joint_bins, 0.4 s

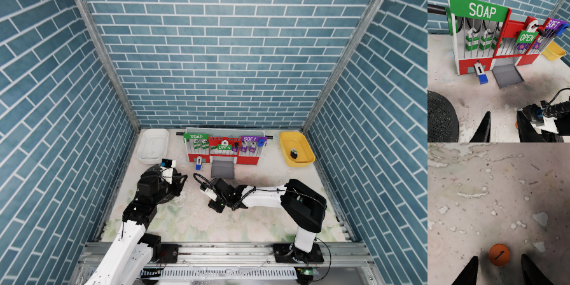R joints 58 106 57 -10 0 -2, 223 56 22, 26 44 -86, 86 -50 1, 49. L joints -11 40 29 -14 22 -10, 260 188 208, 75 -53 -39, -44 -84 31, 30. Camera -126 60 893, 64 -1 -77, 0 -100 1

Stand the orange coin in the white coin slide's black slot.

128 131 130 126 128 128 135 128 128 128 128 128 128 81
